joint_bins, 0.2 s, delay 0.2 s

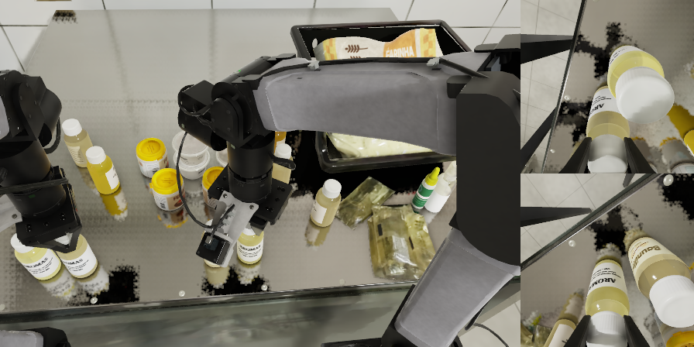R joints 44 96 70 -67 1 -103, 201 -30 93, -3 -4 -100, 54 84 -5, 29. L joints 2 77 52 -67 1 -109, 199 242 91, -5 0 -100, 93 37 -4, 29. Camera -98 16 580, 63 -12 -77, -11 -99 6

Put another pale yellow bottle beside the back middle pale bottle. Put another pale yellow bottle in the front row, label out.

128 128 128 128 128 128 48 129 129 128 128 129 129 49
